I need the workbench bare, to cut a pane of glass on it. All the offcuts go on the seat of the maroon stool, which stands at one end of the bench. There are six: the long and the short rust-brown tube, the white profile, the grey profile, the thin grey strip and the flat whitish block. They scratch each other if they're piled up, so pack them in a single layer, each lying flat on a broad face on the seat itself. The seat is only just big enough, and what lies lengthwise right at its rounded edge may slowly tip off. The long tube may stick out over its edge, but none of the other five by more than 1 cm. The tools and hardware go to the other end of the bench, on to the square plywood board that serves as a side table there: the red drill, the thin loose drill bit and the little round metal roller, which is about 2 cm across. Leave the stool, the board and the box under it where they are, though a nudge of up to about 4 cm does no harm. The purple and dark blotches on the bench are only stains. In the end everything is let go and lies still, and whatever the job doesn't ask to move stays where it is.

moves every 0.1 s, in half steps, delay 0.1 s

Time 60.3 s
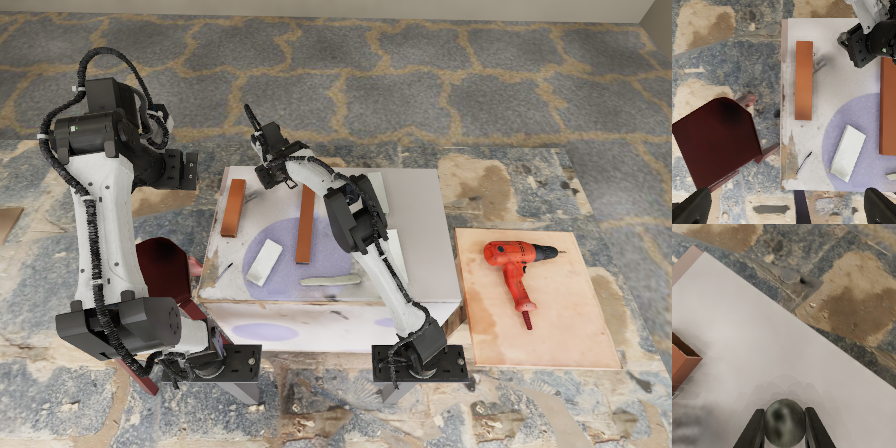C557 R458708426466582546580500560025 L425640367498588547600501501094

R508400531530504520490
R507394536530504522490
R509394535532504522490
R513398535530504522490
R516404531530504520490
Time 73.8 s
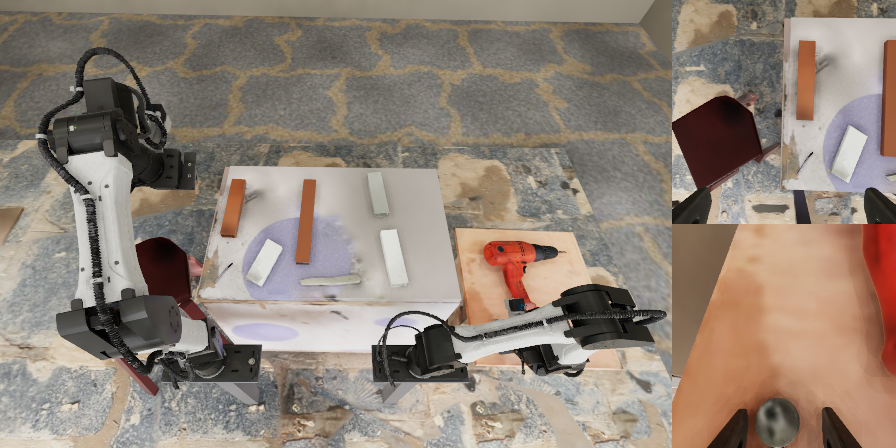C557 R622755334491570571599500512046 L423640367497588547600501504094

R514434503502504494500 L418494532500452500500
R509424507506504498500 L414492531502448500500
R499420508506502504500 L420492528502452502500
R485422509507502512500 L428490526504458504500
R471422510505502516500 L451490518504470504500
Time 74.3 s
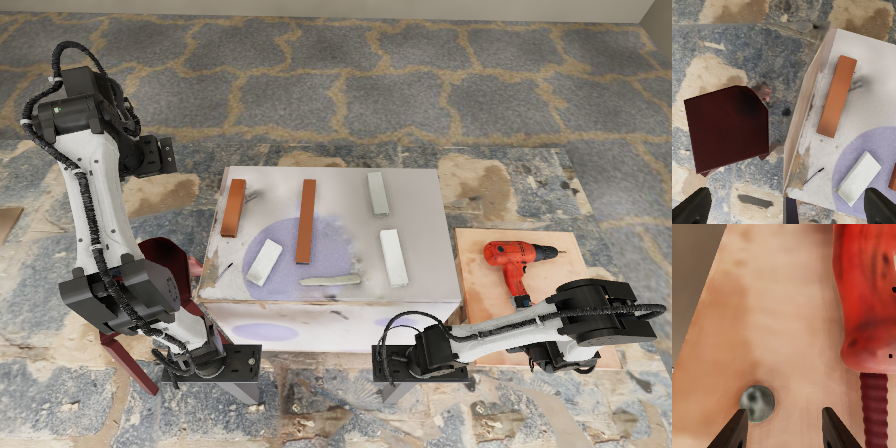C557 R626748333497573568599492512046 L410641372488590542596499529094

R463420513505500518500 L469490510506480504500
R459420517506502520500 L479488508506488504500
R460420523505502518500 L481488508504490506500
R456422527507502517477 L483488507504492506500
R456422527507502517477 L483488507504492506500
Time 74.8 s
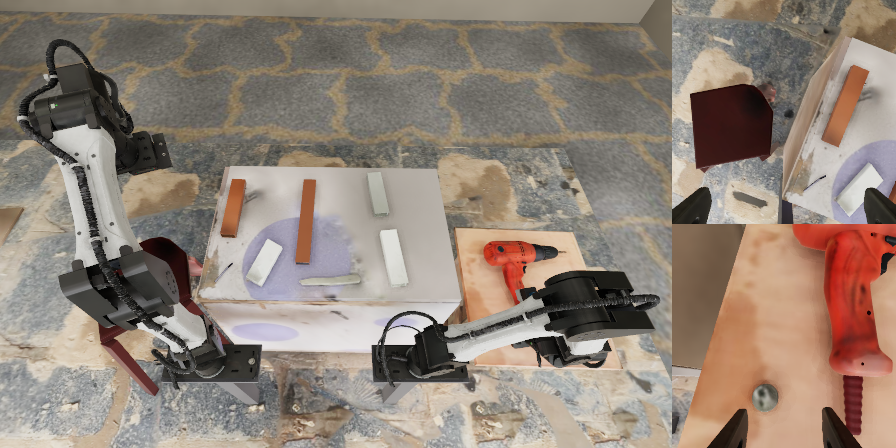C557 R625738333496574567599494513041 L407641373485590541593499536094

R458422527507504517488 L486492507504494504500
R458422527507504517500 L488496507
R458422529505504518500 L492500505
R458424529505504518500 L496500502
R456424527505506518500
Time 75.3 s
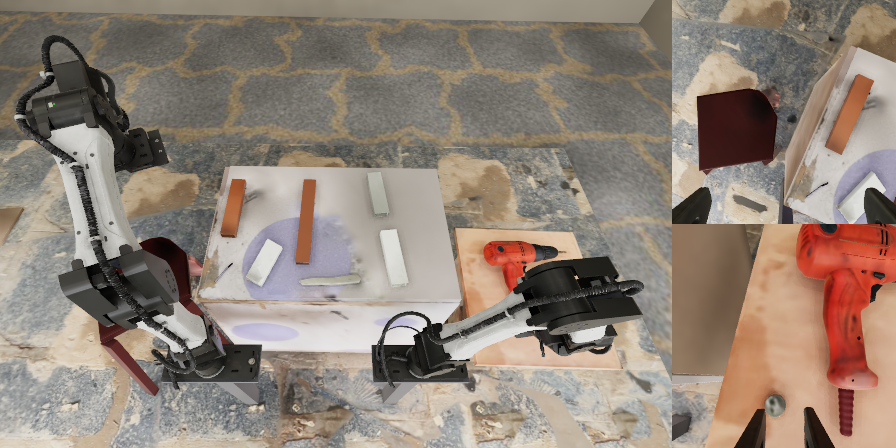C557 R622728337495575566599495513024 L405640374482589542592500539094

R454424526505506518500
R452422526505506518500
R452422528505506518500
R448426530505506518500
R444430532505506518500
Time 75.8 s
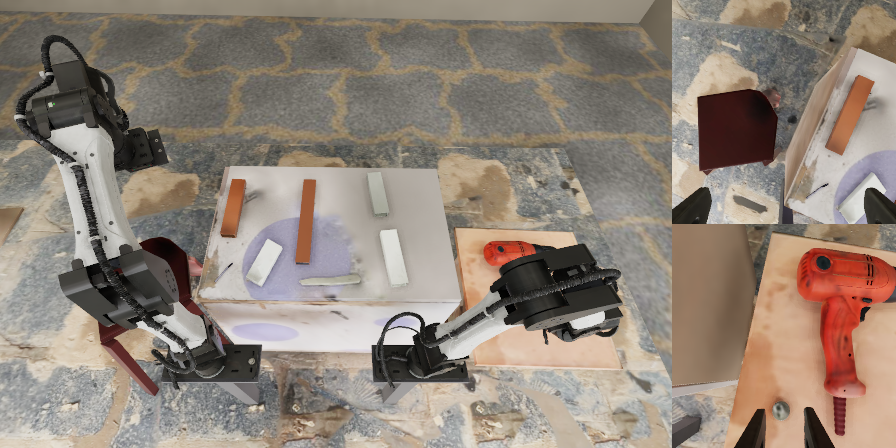C557 R620717340496576565599496512024 L405640374482589542592500539094

R440432535504506520500
R439434537504506520500
R437436539502506520500
R435438539501508518500
R425444548499510518500
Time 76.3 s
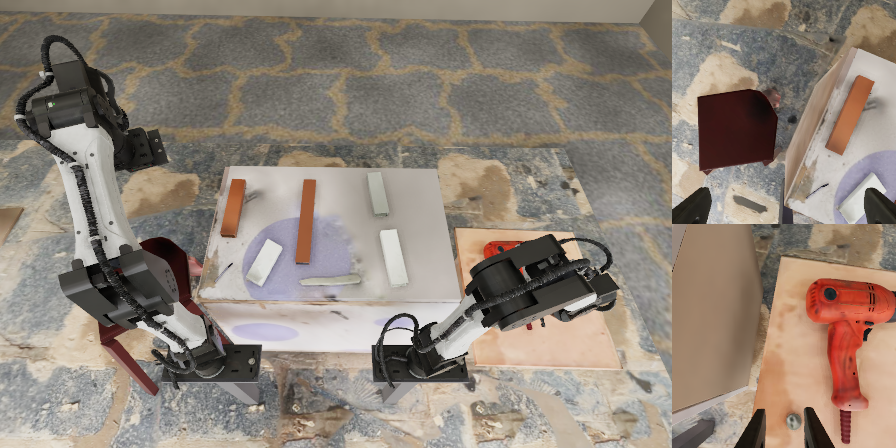C557 R614707347495577564599498511024 L405640374482589542592500539094

R416450555498512520500
R425460546498510520500
R427468546497514518500
R425474546497516518500
R433476539499512514500
